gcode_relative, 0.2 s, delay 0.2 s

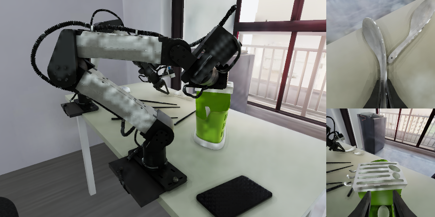R 229 -298 223, 83 48 -28, 51 -86 4, 34. L 441 203 21, 51 -45 -73, -57 -82 10, 10. Camera -265 -705 362, 56 75 -36, 80 -60 0

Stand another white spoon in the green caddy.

T1 G91 G1 X-1.5 Y2.6 Z3.3 A-0.5 B-0.2 C0.4 S28.9
T2 G91 G1 X-8.3 Y-1.5 Z-4.7 A0.1 B3.0 C0.4 S5.7
